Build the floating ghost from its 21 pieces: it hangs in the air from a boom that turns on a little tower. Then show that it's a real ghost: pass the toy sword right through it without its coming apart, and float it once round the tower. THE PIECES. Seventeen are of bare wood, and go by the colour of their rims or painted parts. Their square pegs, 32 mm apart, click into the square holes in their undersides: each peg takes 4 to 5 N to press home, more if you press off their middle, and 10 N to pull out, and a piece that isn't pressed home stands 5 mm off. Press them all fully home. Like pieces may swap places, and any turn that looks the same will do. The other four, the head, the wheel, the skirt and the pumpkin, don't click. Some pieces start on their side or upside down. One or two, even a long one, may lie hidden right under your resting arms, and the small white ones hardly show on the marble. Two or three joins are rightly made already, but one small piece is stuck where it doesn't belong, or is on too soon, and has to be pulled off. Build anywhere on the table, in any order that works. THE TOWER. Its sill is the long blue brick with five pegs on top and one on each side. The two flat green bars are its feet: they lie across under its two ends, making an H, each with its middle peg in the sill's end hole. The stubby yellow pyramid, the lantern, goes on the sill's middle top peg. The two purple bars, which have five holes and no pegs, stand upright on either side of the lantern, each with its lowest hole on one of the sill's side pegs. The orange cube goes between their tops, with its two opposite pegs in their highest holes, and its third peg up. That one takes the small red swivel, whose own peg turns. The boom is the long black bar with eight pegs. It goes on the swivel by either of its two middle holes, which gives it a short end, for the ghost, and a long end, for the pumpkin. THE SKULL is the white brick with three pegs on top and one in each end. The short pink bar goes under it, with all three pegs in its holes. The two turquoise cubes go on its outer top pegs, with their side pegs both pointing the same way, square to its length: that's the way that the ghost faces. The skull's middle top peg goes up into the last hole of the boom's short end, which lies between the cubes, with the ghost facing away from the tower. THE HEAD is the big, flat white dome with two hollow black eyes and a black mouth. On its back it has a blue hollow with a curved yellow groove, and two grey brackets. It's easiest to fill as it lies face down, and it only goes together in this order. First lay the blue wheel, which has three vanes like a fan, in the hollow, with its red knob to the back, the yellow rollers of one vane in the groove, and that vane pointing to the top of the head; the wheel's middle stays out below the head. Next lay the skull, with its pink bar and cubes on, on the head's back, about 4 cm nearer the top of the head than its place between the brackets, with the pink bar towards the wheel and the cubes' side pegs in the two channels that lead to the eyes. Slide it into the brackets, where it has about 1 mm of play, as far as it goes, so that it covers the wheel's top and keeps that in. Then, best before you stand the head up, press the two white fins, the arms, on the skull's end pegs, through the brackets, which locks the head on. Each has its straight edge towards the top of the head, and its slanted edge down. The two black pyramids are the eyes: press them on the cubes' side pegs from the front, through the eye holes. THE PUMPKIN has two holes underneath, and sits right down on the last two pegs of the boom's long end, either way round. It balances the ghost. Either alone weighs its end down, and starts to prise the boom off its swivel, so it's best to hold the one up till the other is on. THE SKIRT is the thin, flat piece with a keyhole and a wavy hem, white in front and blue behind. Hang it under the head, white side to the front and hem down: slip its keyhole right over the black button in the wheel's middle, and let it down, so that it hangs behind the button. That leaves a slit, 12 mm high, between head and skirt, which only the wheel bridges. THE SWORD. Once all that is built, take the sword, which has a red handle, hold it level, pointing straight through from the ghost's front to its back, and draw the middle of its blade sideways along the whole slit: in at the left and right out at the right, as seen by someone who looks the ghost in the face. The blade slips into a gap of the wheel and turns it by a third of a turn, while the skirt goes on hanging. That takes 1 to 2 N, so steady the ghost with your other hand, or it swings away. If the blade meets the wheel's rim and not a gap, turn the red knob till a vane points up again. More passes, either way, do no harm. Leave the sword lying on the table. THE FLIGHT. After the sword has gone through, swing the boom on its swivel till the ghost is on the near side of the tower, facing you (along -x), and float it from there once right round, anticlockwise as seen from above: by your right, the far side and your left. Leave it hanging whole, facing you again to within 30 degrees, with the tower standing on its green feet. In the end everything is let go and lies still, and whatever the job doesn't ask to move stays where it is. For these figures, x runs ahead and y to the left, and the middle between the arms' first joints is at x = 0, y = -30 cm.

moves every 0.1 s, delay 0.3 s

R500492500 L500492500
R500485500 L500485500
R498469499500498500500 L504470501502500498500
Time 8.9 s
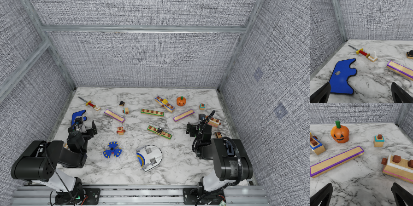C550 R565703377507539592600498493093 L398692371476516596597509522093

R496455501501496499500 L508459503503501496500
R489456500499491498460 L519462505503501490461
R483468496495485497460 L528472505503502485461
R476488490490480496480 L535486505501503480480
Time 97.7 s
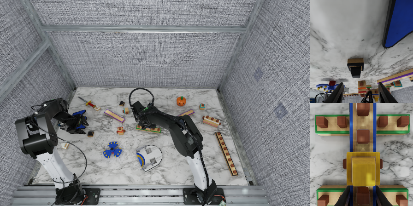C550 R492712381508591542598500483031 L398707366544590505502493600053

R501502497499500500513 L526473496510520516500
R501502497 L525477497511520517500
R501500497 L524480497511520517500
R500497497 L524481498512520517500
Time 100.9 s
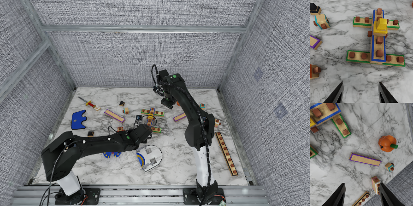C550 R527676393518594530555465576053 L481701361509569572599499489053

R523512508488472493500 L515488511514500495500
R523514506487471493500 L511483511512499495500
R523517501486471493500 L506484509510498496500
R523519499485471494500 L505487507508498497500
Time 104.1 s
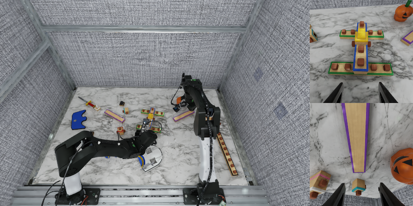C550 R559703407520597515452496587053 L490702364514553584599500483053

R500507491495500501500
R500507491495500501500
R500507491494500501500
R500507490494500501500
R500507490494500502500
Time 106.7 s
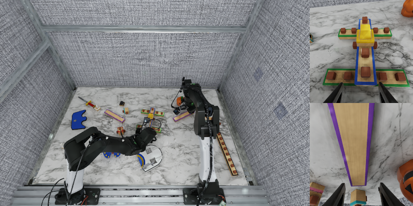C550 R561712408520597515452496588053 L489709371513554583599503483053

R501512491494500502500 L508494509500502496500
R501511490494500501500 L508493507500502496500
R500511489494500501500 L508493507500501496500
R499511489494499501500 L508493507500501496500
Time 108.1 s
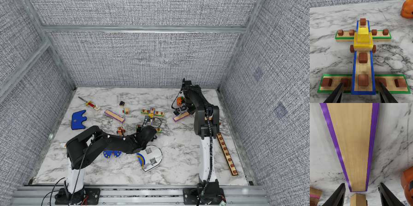C550 R561714408520597515452496587053 L490709374514553583598502482053

R500505492495500501500 L502498501
R500505492495500501500 L501498501
R500504492496500501500 L501498501
R500503493496500501500 L501498501
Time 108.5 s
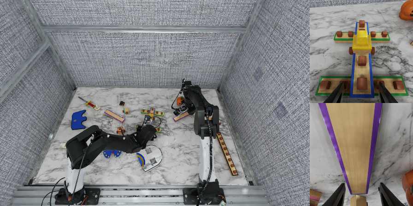C550 R561715408520597515452497587053 L491709374515553583598501481053

R499502494497500501500 L501498501
R500502494497500501500 L501498501
R500502495497500501500 L501498501
R499501495497500501500 L501498501
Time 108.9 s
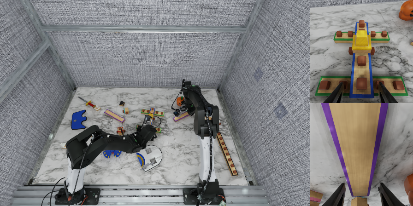C550 R561716407520597513452498588053 L491709374516553583598500481053

R500502495497500501500 L501498501
R499501496 L501498501
R499501496498500501460 L500498501500500500460
R499501496498500501460 L500499500500500500460
R499501496498500501467 L499500500500500500467
R499501497498500501470 L499500500500500500470
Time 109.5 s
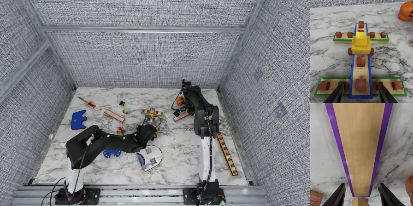C550 R561716407520597512452499588043 L491708375516553583598500481044

R499501497498500501470 L499500500500500500470
R500501497498500501470 L499500500500500500470
R500500497
R500500497
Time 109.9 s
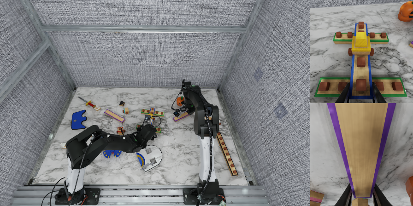C550 R561716407520597512452499588030 L491708375516553583598500481031

R500500497
R500500498
R500500498
R500500498
R500500498
R500500498
R500500498
R500500498
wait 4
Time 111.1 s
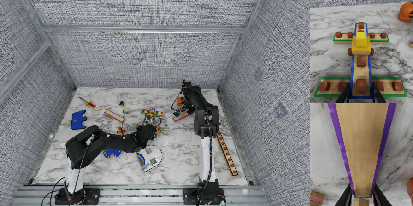C550 R561716406519598511452499588030 L491708375516553583598500481031

R500494500 L498500499
R500489500 L496500499
R496480499503502502490 L492500498
R492473498505504504490 L488500497
R484472495508508509490 L484500496499501500490
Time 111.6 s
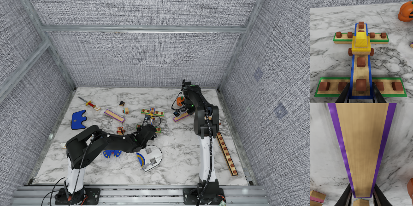C550 R561716406519598510452500588030 L491708375516553583598500481031

R476468493512511512490 L480500496
R471466493516514516490 L480500496
R468466498519516518490 L481500496499500501490
R464470502520516521490 L484500496
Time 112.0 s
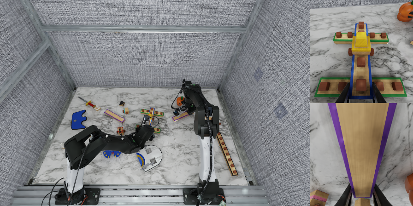C550 R559714404515598509455498589030 L489708374518552583598499479031

R462473504520516522490 L485500496499501501490
R462475504519516523490 L488500497
R461473505518516524490 L491500497
R460472506518516526490 L494500498
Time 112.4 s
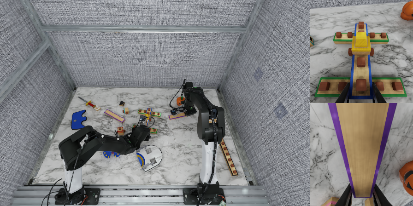C550 R553709398503598517470484594030 L484708374519552583598499478031

R460471506517515527490 L495500498
R459471505516514528490 L495500498
R458471505516513529490 L495500498
R457471504515512530490 L495500498
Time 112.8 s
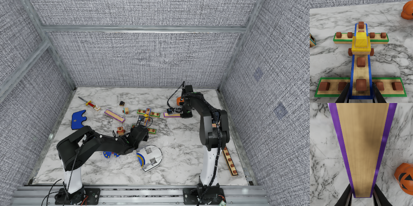C550 R544708395488596527489472595030 L483708374519553583597499477031

R457470504514511531490 L495500498
R456468505513510532490 L496500498
R455467505512509533490 L498500499
R454467503510507533490
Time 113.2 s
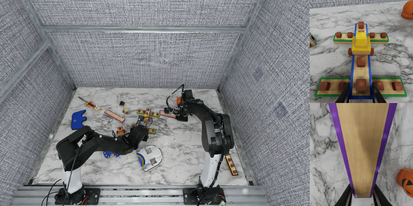C550 R535707391471589535510466594030 L483708373519553583597500477031

R454467502510506534490
R454466501509505534490
R454466500508503534490
R454464500507501534490
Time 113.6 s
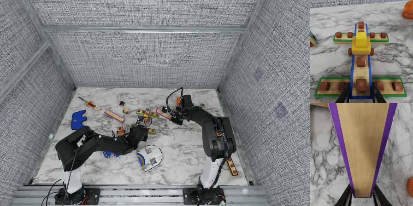C550 R525707389454579540528470591030 L482708373519553583597500478031

R453463499506500535490
R454466497504498534490
R456470496503497532490
R465475498504496526490
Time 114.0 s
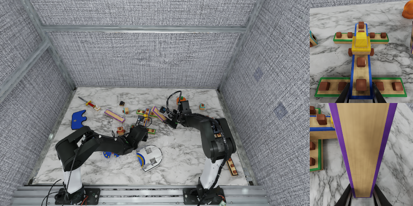C550 R515707386438566542540481590030 L482708373519553583597500478031

R470481497503496521490
R474483498504496518490
R475483498504496516490
R479484497505496513490
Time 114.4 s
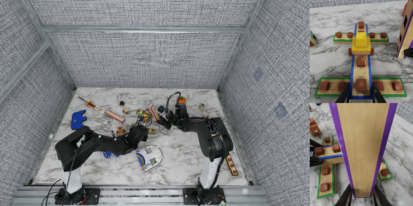C550 R505705384424551540544494590030 L482708373519553583597500478031

R483485498506497510490
R485486499507497508490
R485488499507497507490
R485490499506497506490
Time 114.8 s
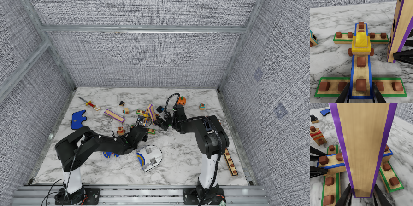C550 R500706384419544539544501590030 L482708373519553583597500478031

R486489499506497506490
R487488500507498506490
R489486501507498505490
R490484501508498505490
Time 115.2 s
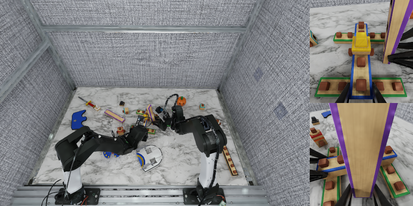C550 R498707384418543538543502590030 L482708373519553583597500478031

R492483502508498505490
R492483502508498505490
R492484501507498505490
R492484501507498505490
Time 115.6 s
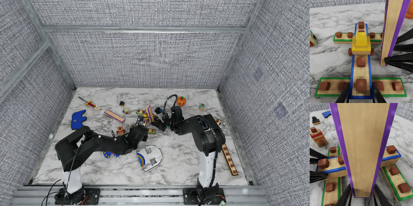C550 R497708384418542537542503590030 L482708373519553583597500478031

R492483501507498505490
R492483501507498505490
R492483501507498505490
R492483501507498505490
R492483501507498505490
R493484501507498504490
R495487501506499503490
R497490501505499502490
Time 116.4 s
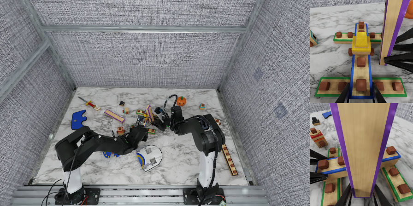C550 R496708384417541538542502591030 L482708373519553582598500478031

R499491501504500502490
R499492500504500502490
R499493500504500502490
R499493500503500501490
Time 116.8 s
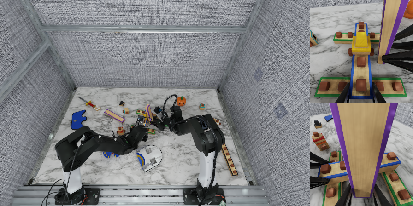C550 R495706384416539538541501591030 L482708373519553582598500478031

R499493500503500501490
R499493501503499501490
R499493501503500501490
R499493501503500501490
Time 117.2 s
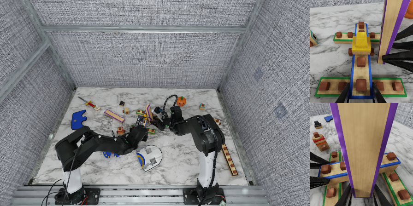C550 R495706384416538538542501591030 L482708373519553582598500478031

R500493501503500501490
R499493501503500501490
R499493501503500501490
R497494501504499501490 L501503498499501501490
R495494501504499502490 L501506495498502501490
R493495501504499502490 L502509493497503502490
R492496502504499502490 L503512491496504503490
R493498502504499502490 L503514490495505503490
R494498503504500501490 L503516489494505503490
R496497504504500501490 L502516490494505503490
R496497505504500501490 L502516490495505503490
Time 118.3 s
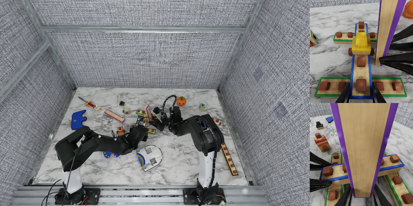C550 R493706383415538537540501592030 L482708373519553582598500478031

R496499505504500501490 L502516490495505503490
R496499505504501501490 L503515490495505503490
R496498505505501501490 L503515490494505503490
R496498505505501501490 L503515490494505503490
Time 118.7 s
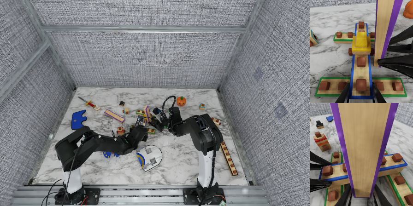C550 R493708383415538537540501592030 L482708373518553583598500478031

R497499504505501501490 L504515490495506503490
R497501504504501501490 L504515490495506503490
R497501504504501501490 L504515490494506503490
R497502503504501501490 L505515490494506503490
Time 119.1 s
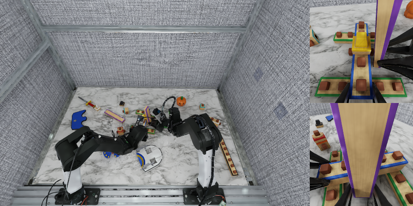C550 R493709383415537537540501592030 L481708373518553583598500479031

R497500504503500500490 L505515490494507503490
R498499505503501500490 L505515490495507503490
R499496507503501500490 L506515490495507503490
R499495509503501500490 L506515489494507503490
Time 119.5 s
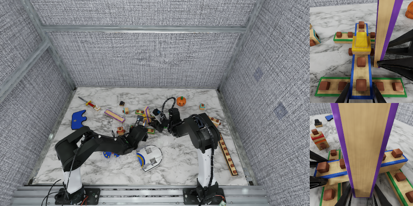C550 R492710384415537537540501592030 L481708373517553583598500480031

R500495510503501500490 L506515490495507503490
R500494512503501500490 L506515490495507503490
R500493513504501500490 L506515490494507503490
R501492514504501500490 L506515490494508503490
R501491514504501500490 L507515489495508503490
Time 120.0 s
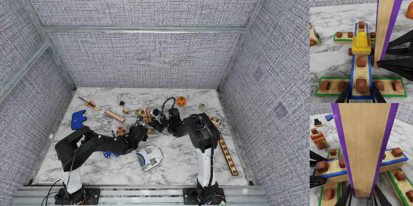C550 R492710384415537537540501592030 L481708373516553583598500481031

R501491514504501500490 L507515489495508503490
R500490512505499502490 L508515489495509503490
R500490511505497503490 L509515489494509503490
R499490508506495504490 L511514488494510502490
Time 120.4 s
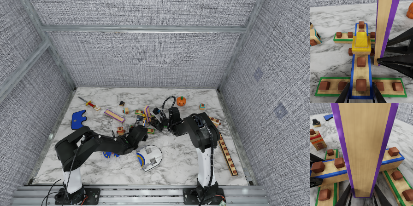C550 R493710386415537537541502591030 L481708373516553583598500481031

R497489506507493505490 L513514488494511502490
R496488504508491506490 L514513487495511502490
R495487503508490507490 L516513487495512501490
R495486502508489507490 L517512486495513501490
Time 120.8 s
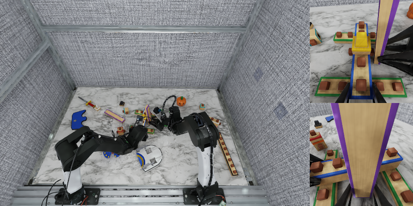C550 R493710386413536535538503592030 L480708373516553583598500482031

R495485501509489508490 L519512486495513501490
R495485500509489508490 L521512485495514500490
R495485500509489508490 L522511485494515500490
R496485501508491506490 L522511485495515500490
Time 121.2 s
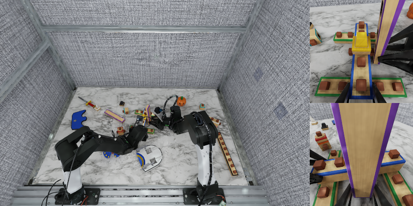C550 R493710386409531528531504595030 L480708373516553583598500482031

R496486502508494505490 L522511485495515500490
R497486502508496503490 L522511485495514500490
R497488503507497503490 L522511485495514500490
R497489503507497502490 L522511485495514500490
